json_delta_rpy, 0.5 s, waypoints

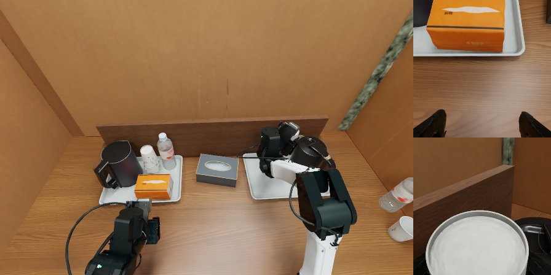R 529 -319 218, 64 -76 -11, -77 -64 -7, 59. L 216 233 153, 71 1 -70, 1 -100 0, 54. Camera -43 31 820, 69 0 -73, -2 -100 -2

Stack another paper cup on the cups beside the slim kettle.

{"right": {"position": {"x": -0.7, "y": 4.1, "z": -30.8}, "rotation": {"roll": -0.4, "pitch": 1.5, "yaw": 0.5}, "grip": 0.54}, "left": {"position": {"x": 0.1, "y": -0.1, "z": 0.0}, "rotation": {"roll": 0.0, "pitch": 0.0, "yaw": -0.1}, "grip": 0.62}}
